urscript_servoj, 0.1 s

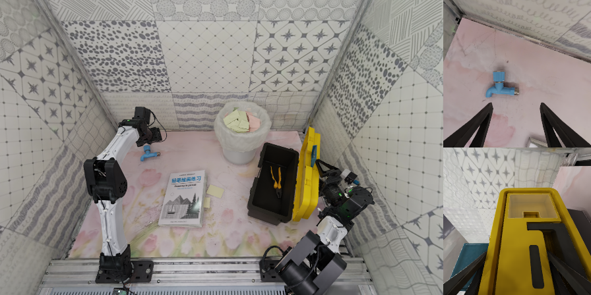R joints -49 64 28 32 -66 82, 299 -420 251, 96 27 -4, -2 -7 -100, 86. L joints -1 129 120 -51 -9 -19, 558 296 136, 49 10 -86, 30 -95 6, 74. Camera -113 -58 887, 63 0 -77, -1 -100 0
servoj([-0.8577, 1.1138, 0.4801, 0.5664, -1.1532, 1.4332]) # right
rq_move(22) # right
servoj([-0.0174, 2.2441, 2.0986, -0.8905, -0.1620, -0.3292]) # left
rq_move(56) # left

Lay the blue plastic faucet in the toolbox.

rq_move(133) # right
servoj([0.0879, 2.5035, 2.4258, -1.0615, -0.1269, -0.2038]) # left
rq_move(55) # left
